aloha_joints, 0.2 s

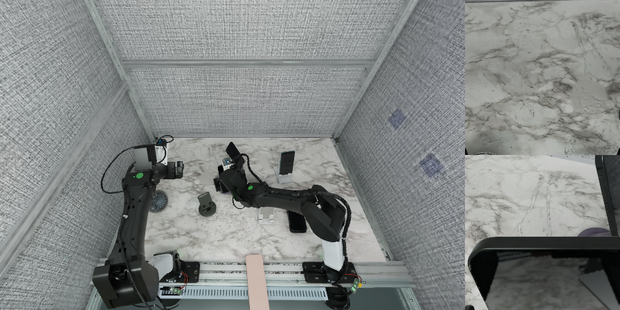R joints 56 114 79 0 30 19, 371 100 128, 80 30 -51, 36 -93 1, 98. L joints 9 67 66 -43 9 8, 338 329 247, 73 -5 -68, -6 -100 1, 98. Camera -127 67 876, 64 1 -77, 0 -100 -1
[0.156, 1.178, 1.159, -0.747, 0.158, 0.137, 0.99, 0.986, 1.993, 1.373, -0.004, 0.520, 0.339, 1.00]

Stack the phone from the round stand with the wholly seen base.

[0.156, 1.178, 1.159, -0.747, 0.158, 0.137, 1.00, 0.984, 1.995, 1.378, -0.001, 0.517, 0.337, 0.96]
